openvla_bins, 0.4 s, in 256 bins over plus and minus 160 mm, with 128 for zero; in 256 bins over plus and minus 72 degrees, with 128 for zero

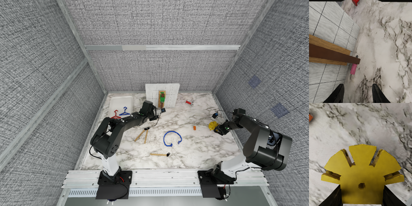R 482 200 797, -15 40 90, 82 -46 34, 54. L 21 76 845, 51 -5 86, 28 95 -11, 45. Camera 796, 0 -64 -77

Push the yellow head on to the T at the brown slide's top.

46 112 108 159 99 100 35 137 139 65 97 137 89 127
